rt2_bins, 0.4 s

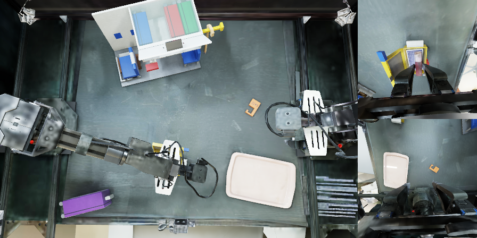R -21 -279 205, 0 30 -95, 100 0 1, 63. L -126 51 54, -1 1 -100, -99 15 1, 19. Camera -112 0 867, 17 1 -99, 1 -100 -1

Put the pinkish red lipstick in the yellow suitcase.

0 128 128 128 128 128 128 0 128 129 123 129 127 128 233
